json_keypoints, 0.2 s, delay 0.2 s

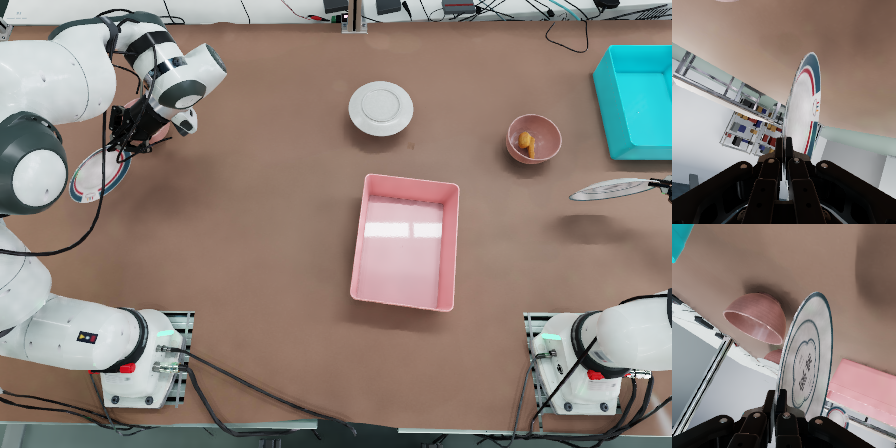R 337 -677 193, 42 79 -45, -89 26 -38, 6. L 438 588 194, -35 83 -44, -76 -53 -37, 6. Camera -44 25 1046, 32 2 -95, 1 -100 -2
{"right": {"points": [286.7, -771.2, 246.9, 348.7, -679.9, 198.1, 326.0, -673.3, 188.4]}, "left": {"points": [480.3, 489.2, 246.6, 428.2, 581.5, 188.9, 447.8, 595.0, 198.5]}}

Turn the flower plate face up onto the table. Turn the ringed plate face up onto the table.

{"right": {"points": [285.3, -772.5, 247.7, 343.4, -683.2, 191.5, 329.3, -671.4, 199.4]}, "left": {"points": [481.5, 492.2, 247.6, 431.1, 590.4, 199.3, 449.3, 593.8, 191.5]}}
